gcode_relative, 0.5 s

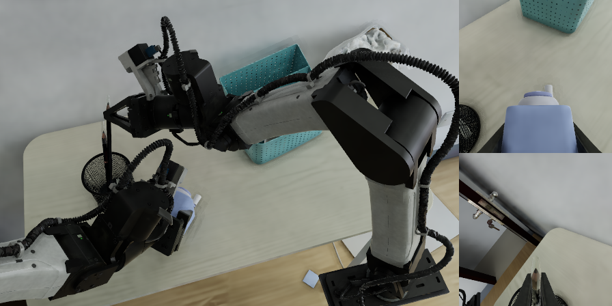R 357 97 166, 39 88 -28, 63 -47 -61, 9. L 199 24 69, 56 -49 -67, -66 -75 0, 57. Camera -119 1 739, 52 -13 -85, -23 -97 1

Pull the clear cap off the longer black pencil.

T1 G91 G1 X10.7 Y-17.0 Z44.1 A0.4 B3.4 C-2.5 S1.3
T2 G91 G1 X6.3 Y-26.6 Z-8.1 A0.0 B-0.2 C7.6 S49.3
